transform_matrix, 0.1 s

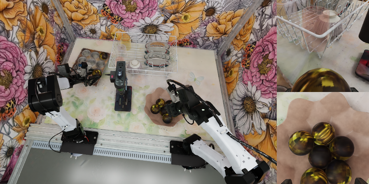R 186 -181 165, 42 29 -86, 55 -83 -1, 69. L 369 278 107, 57 -77 -28, -79 -61 6, 57. Camera -133 -23 895, 46 3 -89, 10 -99 2
right matrix: 0.721 0.550 0.421 0.186 0.469 -0.835 0.288 -0.181 0.509 -0.010 -0.860 0.165; gripper: 0.069
left matrix: 0.218 -0.791 0.572 0.369 -0.190 -0.609 -0.770 0.278 0.957 0.059 -0.284 0.107; gripper: 0.057

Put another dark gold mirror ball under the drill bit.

right matrix: 0.745 0.548 0.380 0.177 0.486 -0.837 0.252 -0.189 0.456 -0.003 -0.890 0.157; gripper: 0.070
left matrix: 0.236 -0.762 0.603 0.392 -0.224 -0.647 -0.729 0.296 0.945 0.037 -0.324 0.107; gripper: 0.054
